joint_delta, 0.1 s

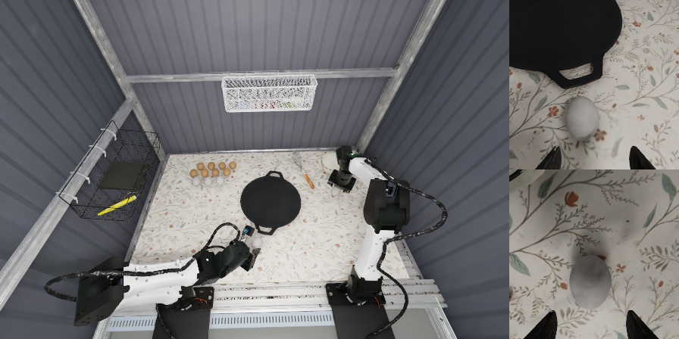R joints -3 117 90 -52 7 31, 429 -350 71, 19 -13 -97, -58 -81 0, 55. L joints -68 60 19 -2 -19 -27, 154 61 84, 56 -53 -64, -59 -80 14, 55. Camera -132 45 890, 64 0 -77, -2 -100 -2

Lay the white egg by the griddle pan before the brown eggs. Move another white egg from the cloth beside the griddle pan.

R491502508505485485501 L492494489486489491501
